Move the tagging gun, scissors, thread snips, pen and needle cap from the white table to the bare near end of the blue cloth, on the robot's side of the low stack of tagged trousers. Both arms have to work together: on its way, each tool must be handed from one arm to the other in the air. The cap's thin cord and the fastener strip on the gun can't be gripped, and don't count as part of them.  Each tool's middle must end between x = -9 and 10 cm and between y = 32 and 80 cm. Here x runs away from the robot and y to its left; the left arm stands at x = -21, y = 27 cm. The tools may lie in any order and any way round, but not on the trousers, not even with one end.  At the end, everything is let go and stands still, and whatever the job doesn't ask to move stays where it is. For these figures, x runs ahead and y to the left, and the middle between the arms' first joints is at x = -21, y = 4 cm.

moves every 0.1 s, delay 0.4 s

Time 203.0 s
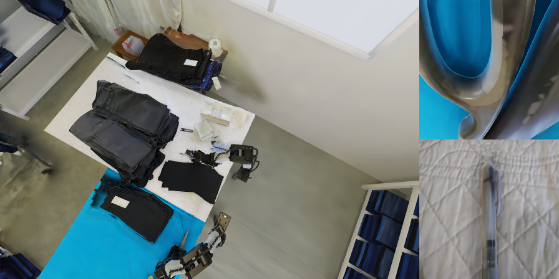C573 R467837321432569524534501594031 L455846172511597523410499544038

R502507501 L512454507503500494500
R501502501500500499495 L504439509500499499500
R501502500500500499495 L499428513498498502500
R501502499500500499471 L499434531497500504500
R501502499500500499473 L499444548497502503500
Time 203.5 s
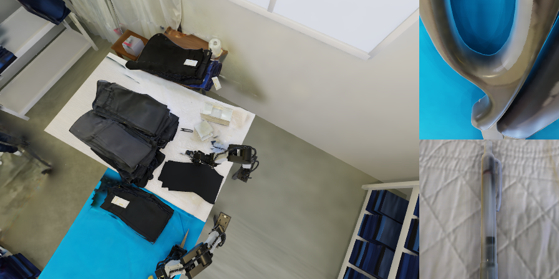C573 R467840321433570524534500594031 L458844173515595526410503544038

R501502499500500499491 L506460565499504501500
R502502499500500499491 L511470570500503500500
R502502499500500499491 L516477571500502498500
R502502499 L517480571499501498500
R508500499499500495491 L515480570499501499500
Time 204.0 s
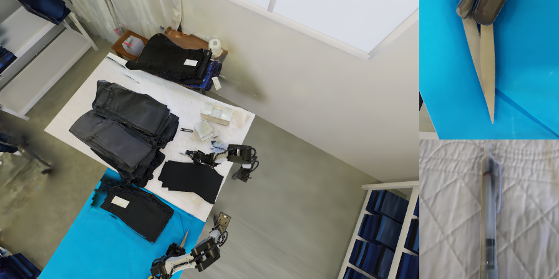C573 R467840321432570524533500594009 L456824181511597522412500547038

R515497498499500491491 L516480569499501500500
R515479489499492490491 L516480567499501500500
R514459481498485491491 L515479566499502500500
R513445465499471497491 L512477565499502501500
R507433453499461505491 L508475566500502502500
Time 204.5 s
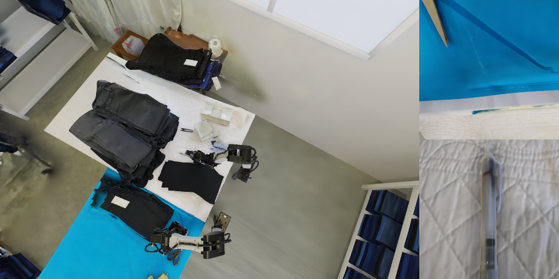C573 R467840321433570524533500594009 L458818210513597518419500559038

R514446444499454506491 L509478565499503501500
R520462440499451505491 L511481565498503499500
R525476439499450503491 L511482563498504499500
R529482439499450502491 L510481560498504500500
R528484444499456502491 L509483550498504501500
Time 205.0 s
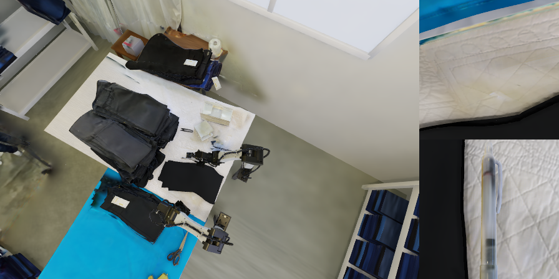C573 R472827312433574506509499600009 L463813238513598515428499569038

R524483450498462503491 L508484543499503501500
R516480462498472504491 L507486531499502501500
R508478472498480505491 L505488525499501501500
R502476482498487506491 L505490514
R498475487497491507491 L504492506
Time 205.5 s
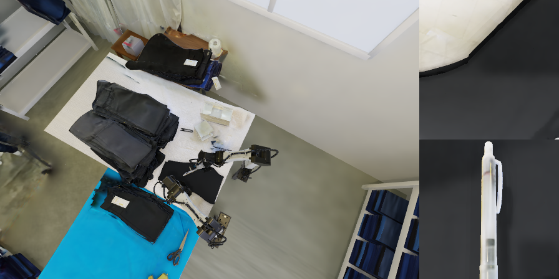C573 R480822294440574470456500590009 L465809264514598513436499577038

R496475490497494506491 L504493501
R496476491497496506491 L503492501
R496476492498496506491 L503492501
R496477493498497506491 L503492502
R496479494498497505491 L503494502
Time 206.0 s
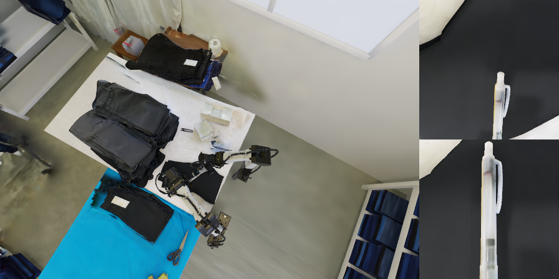C573 R485823287447574459440501580009 L466807272514598513439498579038

R498486495498498503491 L502497500
R500495497
R502501499
R501501500
hold
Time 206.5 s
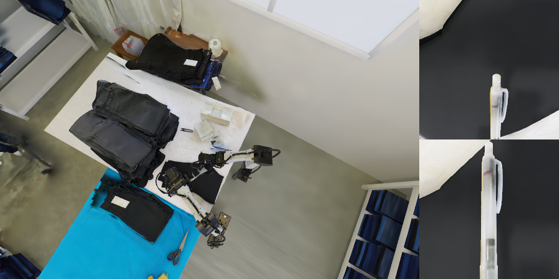C573 R483817286445571456438500578009 L467805272514598513438498578038

hold
hold
L498506508502499502500
L497513515505498503500
L503526516504499502500
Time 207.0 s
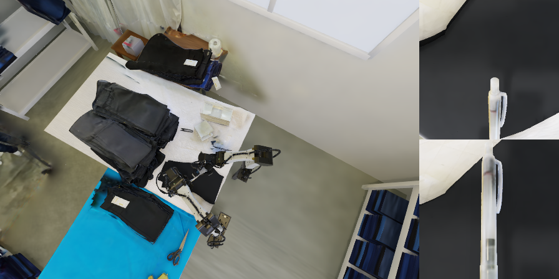C573 R484817285445571455437501578009 L467805272514598512438499578038

L508538514
L510537508501500500500
L508530505500500500500
L502518506
L500512505
L499510504
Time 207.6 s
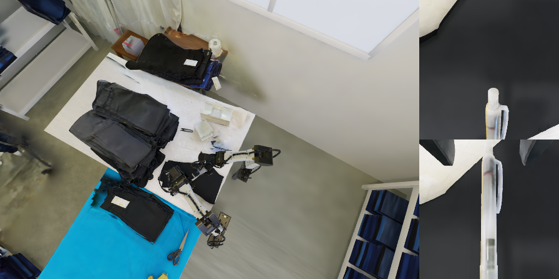C573 R484817285445571455437501578009 L470813274514598511437500578038

L499509502
L500509501
L500509501
L500508501
L499504502
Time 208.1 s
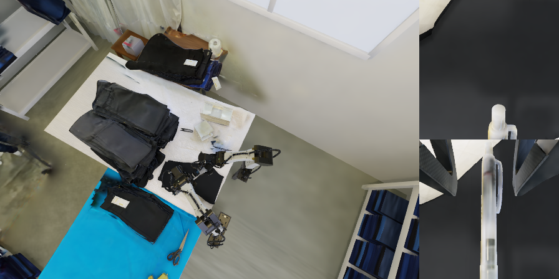C573 R484817285445571455437501578009 L471816275514598512437500578038

L500502502
hold
L501501500500500499461
L501501499500500499461
L501501498500500499486
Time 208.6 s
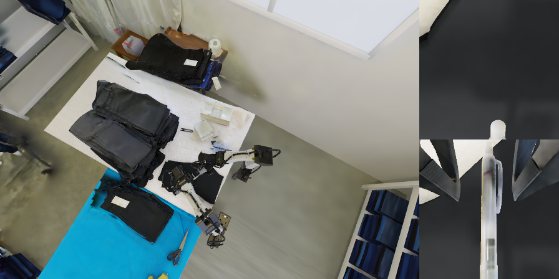C573 R484817285445571455437501578009 L471818275514598512437499578038

L501500498500500499488
L501500498500500499488
L501500498500500499488
L501500498
L501500498
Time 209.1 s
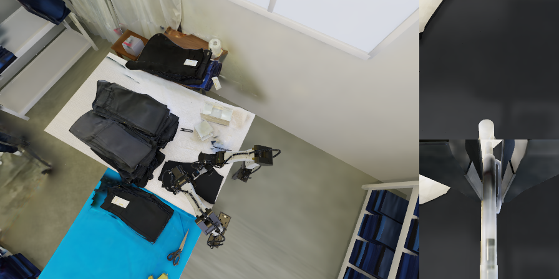C573 R484817285446571455437501577009 L471819276513598513437498578013

R498500501
R498499501
R498499501
R498500501
R498499501
R498499501
R498499501
R498499501
R498500501
R498500501
hold
R498499501501500501528
R498500501501500501528
R499500500500500501520
R504503499 L498496502
R506505499499500497500 L498496503
R506505499499500496500 L498496503
R521499500500498491500 L498496503
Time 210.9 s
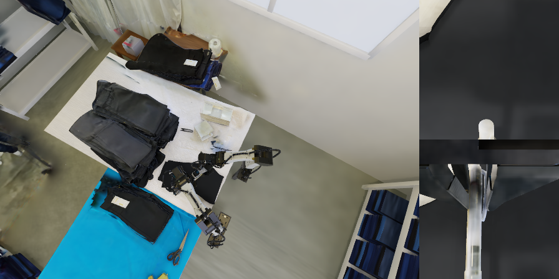C573 R482816285444570456437498578035 L472820275515598511437500578013

R536492502500496486500 L498496503
R540485521507496484512 L493497493501500502490
R537480541514497485512 L489499484502500503490
R536494561518499480506 L483502460501497504490
R540513572521501473500 L479504441500495505490
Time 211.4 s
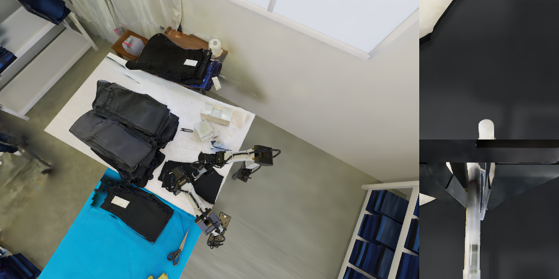C573 R484816286446571456437500578035 L472820274515598511437501578013

R544526577522502467500 L474505426500493506490
R546533578521502463500 L469506421500493507490
R546531576519502463500 L468508417499493508490
R544527575518503464500 L468510416498494508490
R540523565514502467500 L469510415497494508490
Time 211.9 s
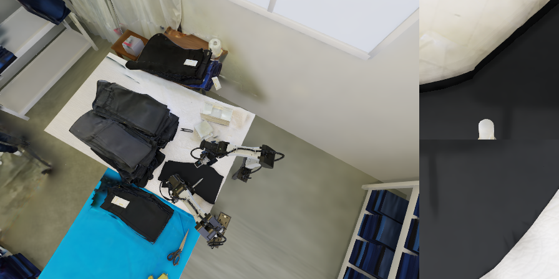C573 R491809307455585473442495581047 L469821260515598510434503575013

R536521556511502470500 L469510414497494508490
R530516539506501476500 L466511415497494509490
R525513526503500481500 L464512416497493510490
R521508511500499485500 L466523427498493508490
R518506502498498488500 L467536437500494505490
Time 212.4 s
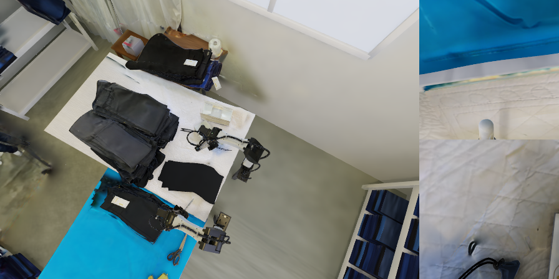C573 R500819339486599499450494586047 L458823224511599511421502561013

R516505497497498490500 L474547457502497502490
R516505496496498491500 L478550472504498502490
R515505496496498491500 L486543487504500501490
R515505495496498491500 L495539495504500499490
R513504495496499492500 L499528499503500499490
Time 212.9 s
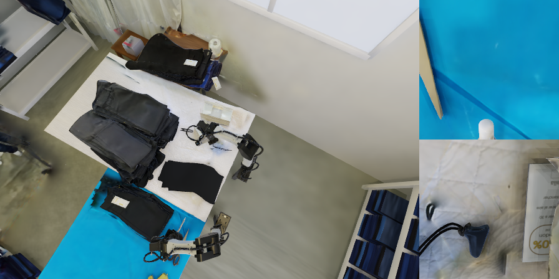C573 R503822349498600507452493587047 L449831193506599512411499546013

R510503496497499494500 L499518500
R507501497498500496500 L498511500
R504500498 L498510500
L499510500
L499510500
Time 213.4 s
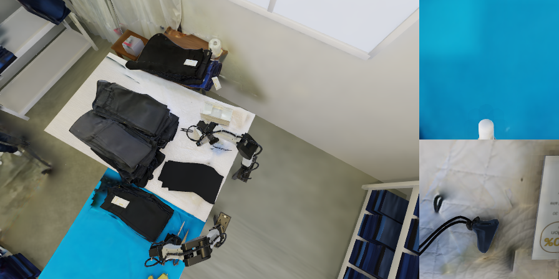C573 R506823348503600504450498587047 L447843188509599514411502545013

L500508500
L500506501
L500503501
hold
hold
